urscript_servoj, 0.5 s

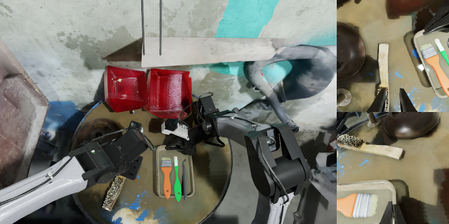R joints 19 115 66 -28 -53 -61, 307 -56 36, -14 80 -58, 98 2 -21, 2. L joints -53 86 65 -48 -10 -30, 232 65 121, 36 -15 -92, -36 -93 1, 21. Camera -3 -22 855, 48 -4 -88, -1 -100 3
servoj([0.3340, 2.0110, 1.1457, -0.4900, -0.9266, -1.0582]) # right
rq_move(248) # right
servoj([-0.9183, 1.4953, 1.1276, -0.8369, -0.1813, -0.5172]) # left
rq_move(198) # left

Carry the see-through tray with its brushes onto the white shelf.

servoj([0.3451, 1.8342, 0.8398, 0.0479, -0.7373, -0.5218]) # right
rq_move(255) # right
servoj([-1.0697, 1.4421, 0.9393, -0.4689, -0.2999, -0.3671]) # left
rq_move(201) # left
